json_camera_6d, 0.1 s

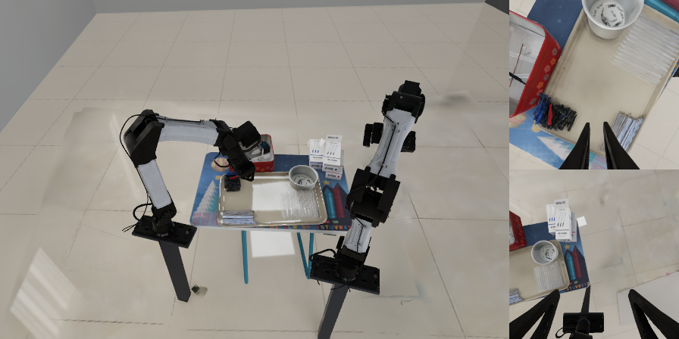R 399 -71 1020, 14 33 93, 97 16 -21, 95. L -18 27 1206, 33 57 75, 48 58 -65, 19. Camera 953, 0 -73 -68
{"right": {"position": [0.399, -0.071, 1.020], "rotation": [0.216, -0.932, 0.292, 0.966, 0.160, -0.205], "gripper": 0.095}, "left": {"position": [-0.018, 0.027, 1.206], "rotation": [0.812, -0.579, 0.081, 0.482, 0.584, -0.653], "gripper": 0.019}}

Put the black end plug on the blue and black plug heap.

{"right": {"position": [0.399, -0.071, 1.020], "rotation": [0.216, -0.932, 0.291, 0.966, 0.159, -0.205], "gripper": 0.095}, "left": {"position": [-0.027, 0.001, 1.232], "rotation": [0.731, -0.657, 0.185, 0.621, 0.528, -0.579], "gripper": 0.020}}
